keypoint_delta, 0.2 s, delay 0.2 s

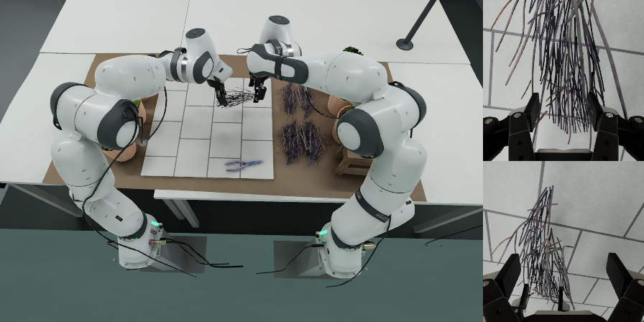R 45 886 768, -20 98 -4, 19 0 -98, 87. L -79 930 779, 23 97 -1, 11 -3 -99, 57. Camera 1036, 0 89 45, 100 0 0

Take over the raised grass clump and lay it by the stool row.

R500500500501500496499500505 L514495471493503550497498470
